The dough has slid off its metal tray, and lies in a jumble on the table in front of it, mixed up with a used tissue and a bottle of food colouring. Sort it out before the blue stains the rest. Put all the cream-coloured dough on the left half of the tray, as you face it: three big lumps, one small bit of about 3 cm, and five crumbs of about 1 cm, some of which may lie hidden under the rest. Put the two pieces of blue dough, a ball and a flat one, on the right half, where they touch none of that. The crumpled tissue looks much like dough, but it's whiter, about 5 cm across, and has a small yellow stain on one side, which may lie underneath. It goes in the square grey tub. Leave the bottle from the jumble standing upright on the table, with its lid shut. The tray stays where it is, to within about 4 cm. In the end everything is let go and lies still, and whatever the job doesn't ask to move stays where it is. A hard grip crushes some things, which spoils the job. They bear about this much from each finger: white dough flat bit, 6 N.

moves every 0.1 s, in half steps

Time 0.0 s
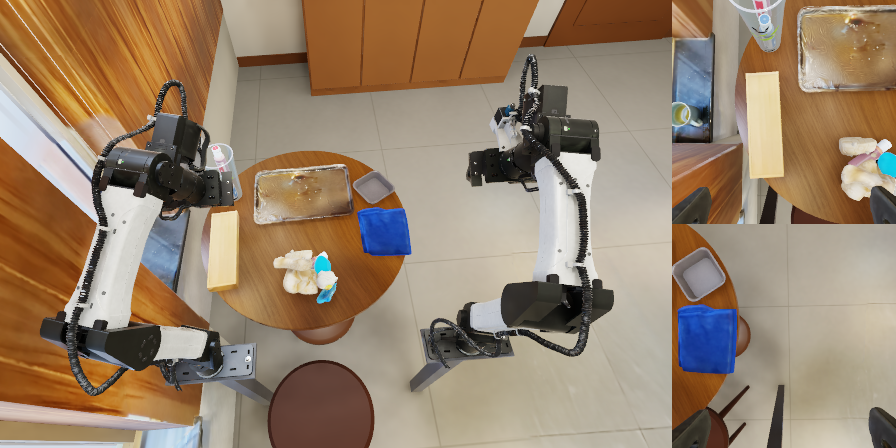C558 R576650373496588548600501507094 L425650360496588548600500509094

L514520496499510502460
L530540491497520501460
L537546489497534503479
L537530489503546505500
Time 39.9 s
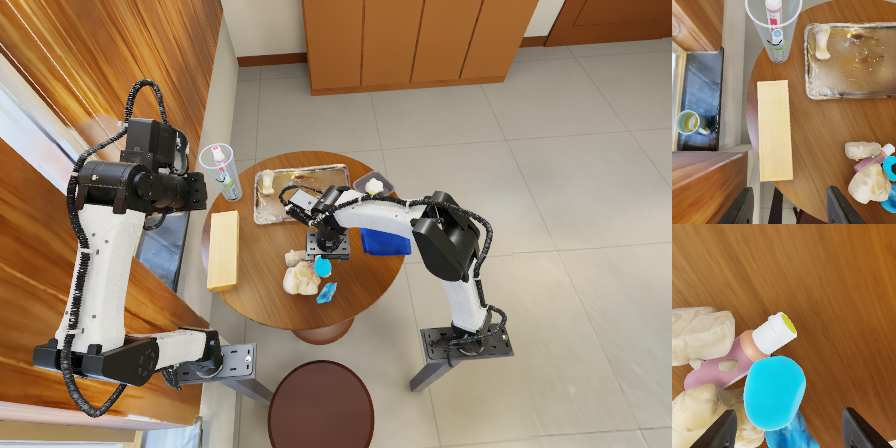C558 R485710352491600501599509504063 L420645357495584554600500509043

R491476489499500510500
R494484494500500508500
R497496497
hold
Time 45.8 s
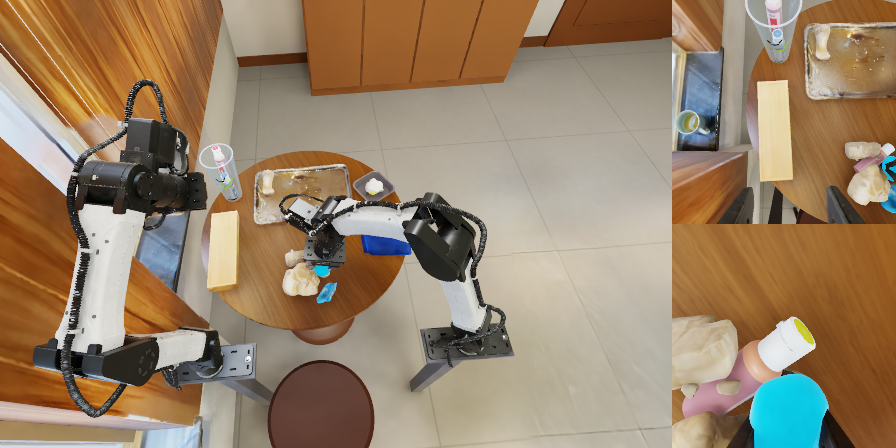C558 R481717351486599500599514497033 L420645357495584554600500509043

R500500500500500500494
R500500500500500500495
R500500500500500500495
R500500500500500500507
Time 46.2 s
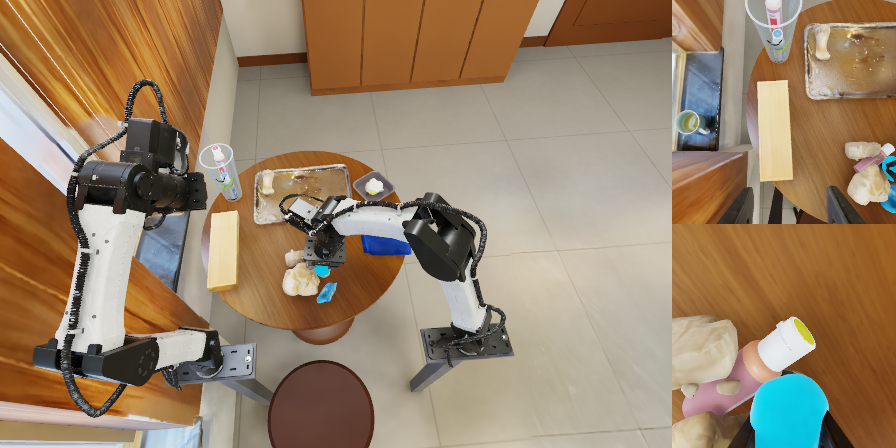C558 R481717351486599500599514497033 L420645357495584554600500509043

hold
hold
hold
R501454509502498501500
R503408518504494499500
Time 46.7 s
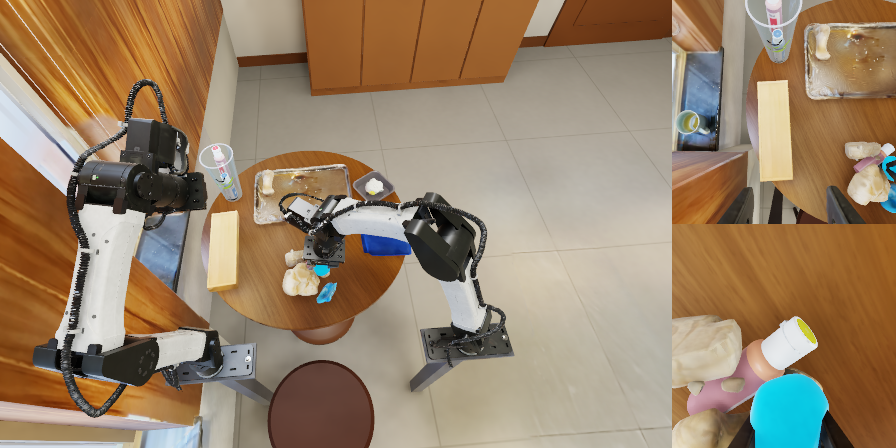C558 R480715351485599501599515497033 L420645357495584554600500509043

R509408545506490500500
R526434565509486497500
R545466577509482490500
R545486562506486487500
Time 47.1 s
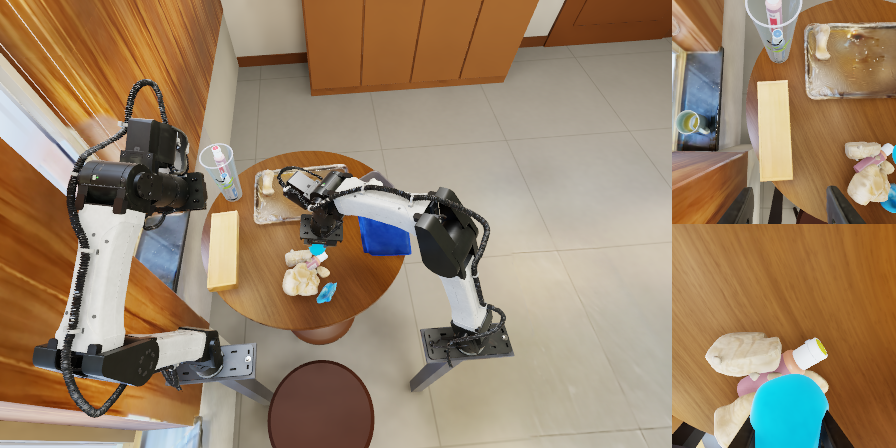C558 R479703361481598505598519502033 L420645357495584554600500509043

R536498566508482488500
R532510571509480486500
R533514584509478484500
R532512573509484486500
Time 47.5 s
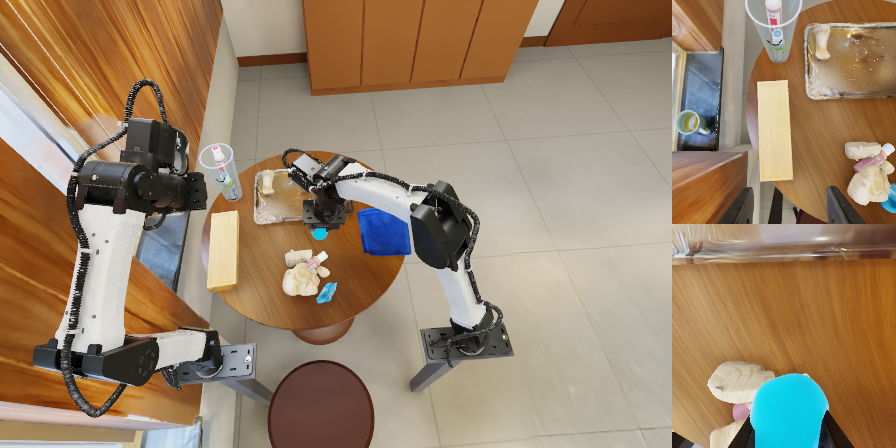C558 R480702372481598508598518510033 L420645357495584554600500509043

R535510576511484487500
R535508576511482487500
R531508589512480487500
R530510572510482488500
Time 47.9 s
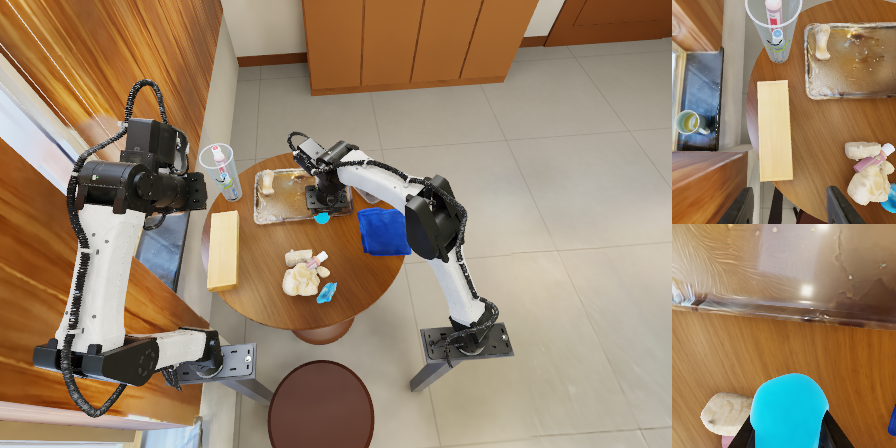C558 R481702385481597512597517517033 L420645357495584554600500509043

R536514574511482487500
R535514576509482486500
R531512589511480487500
R532514571508484488500
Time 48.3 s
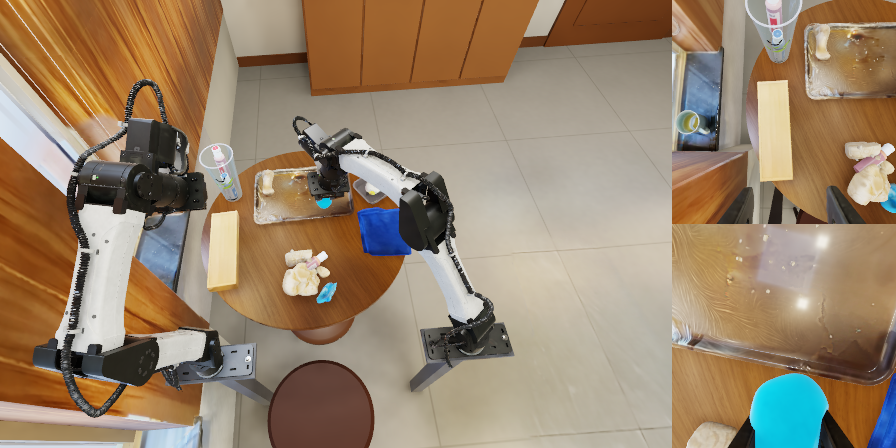C558 R482702398480597517596515525033 L420645357495584554600500509043

R535534555509484486500
R532546537507484485500
R525554539506484487500
R519558539507486490500
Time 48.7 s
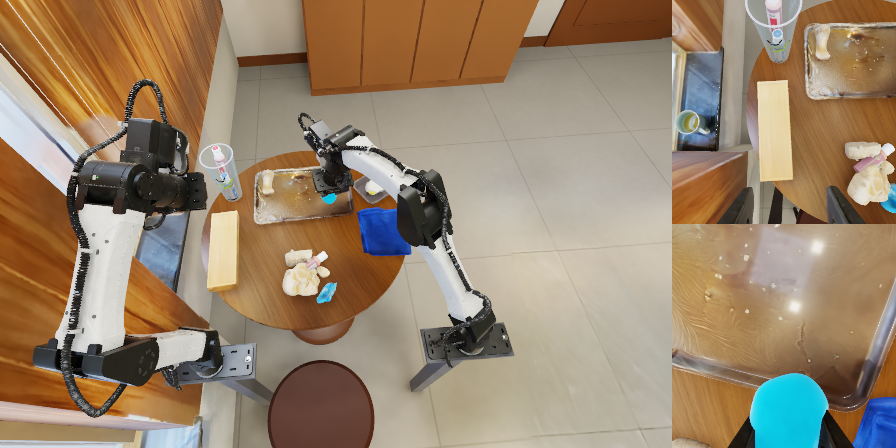C558 R485706402482597517594512531033 L420645357495584554600500509043

R515552540509488492500
R517538539510492495500
R516536528508496494500
R516540522504498493500
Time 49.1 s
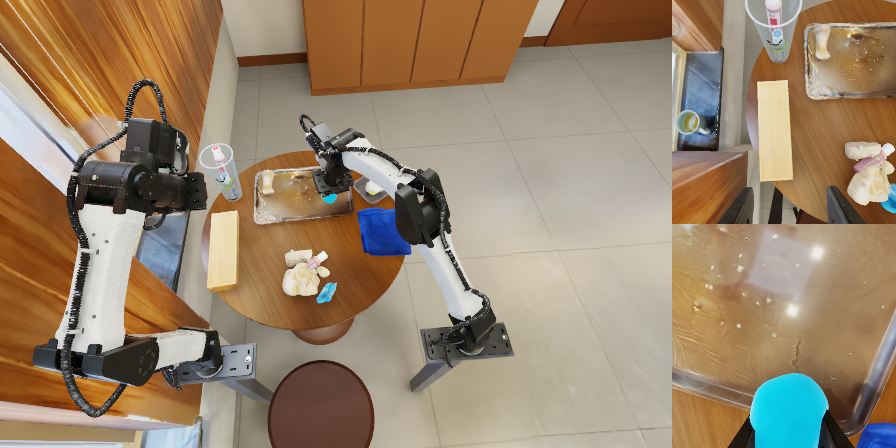C558 R485709405482597518593511535033 L420645357495584554600500509043

R516542516504498493500
R516544516504500493500
R516544516504500493500
R516538517504500495500
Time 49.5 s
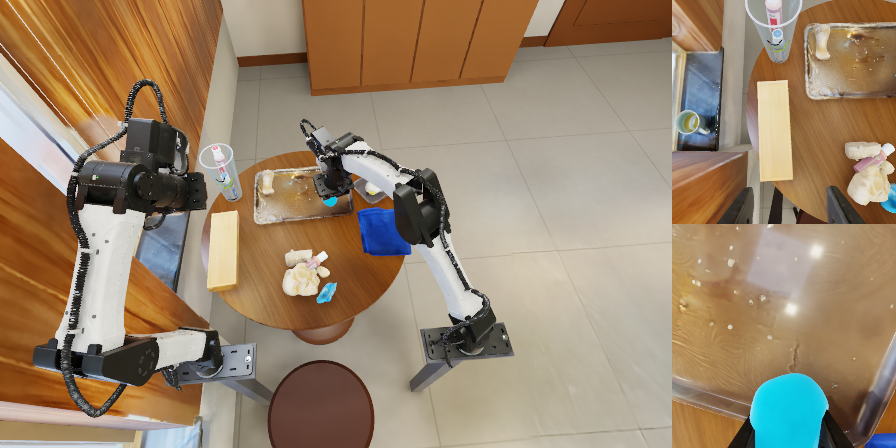C558 R485713405482597518593510535033 L420645357495584554600500509043

R514530517504500495500
R516530516504500495500
R517528514502500494500
R517528512502500492500
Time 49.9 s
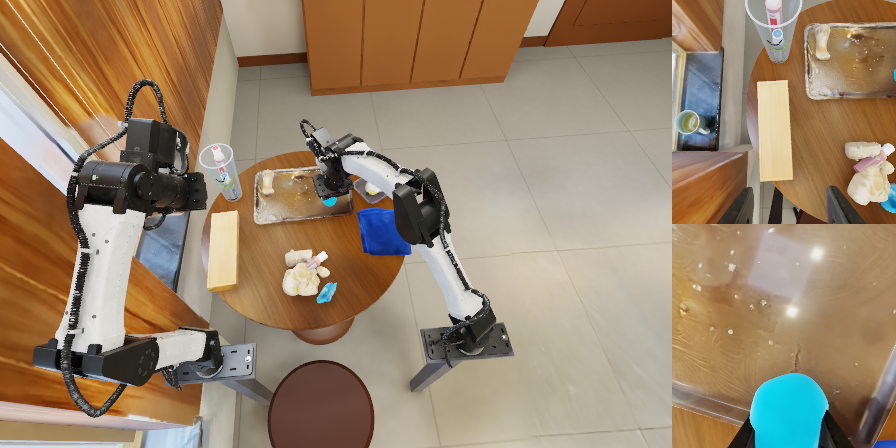C558 R485713406482597519593511535033 L420645357495584554600500509043

R517524512502500492500
R517524512502500492500
R517524512502500494500
R514518509
